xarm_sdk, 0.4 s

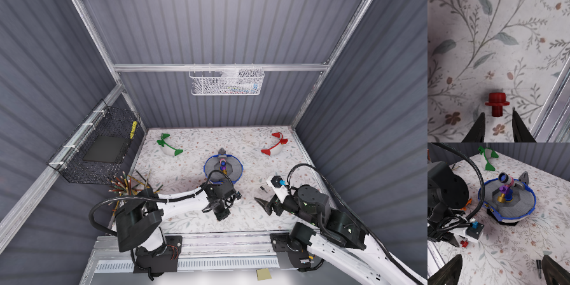R 157 -150 210, 63 61 -49, 70 -72 -1, 89. L 121 6 29, -9 -32 -94, -88 -42 23, 28. Camera -59 56 792, 64 -1 -77, -2 -100 -1
right.set_servo_cartesian([156.6, -150.3, 209.6, -179.0, -60.9, 43.1])
right.set_gripper_position(844)
left.set_servo_cartesian([120.8, 6.4, 29.2, 166.5, -14.2, -61.0])
left.set_gripper_position(261)

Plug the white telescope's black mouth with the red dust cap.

right.set_servo_cartesian([156.6, -150.3, 209.7, -179.0, -61.0, 43.1])
right.set_gripper_position(850)
left.set_servo_cartesian([120.8, 6.1, 21.9, 166.2, -13.0, -59.9])
left.set_gripper_position(257)
